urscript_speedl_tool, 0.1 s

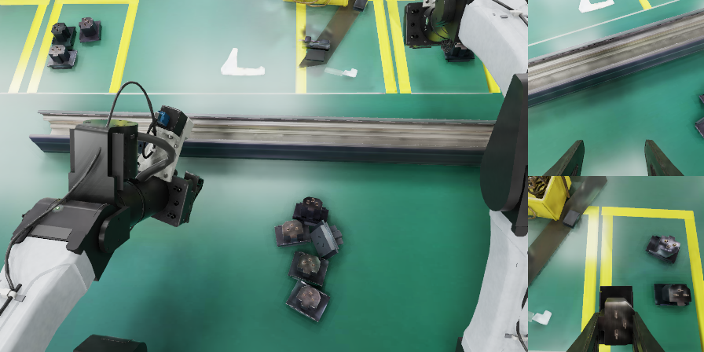R 247 601 581, 3 78 63, 100 -3 -1, 29. L -159 584 289, 26 77 59, 92 0 -40, 55. Camera 699, -5 89 44, 100 6 0

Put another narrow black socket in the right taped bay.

speedl(in_tool([0.034, 0.030, 0.057, -0.06, -0.04, 0.01]), a=5) # right
rq_move(255) # right
speedl(in_tool([-0.051, 0.118, -0.031, -0.07, -0.03, 0.05]), a=5) # left
rq_move(101) # left
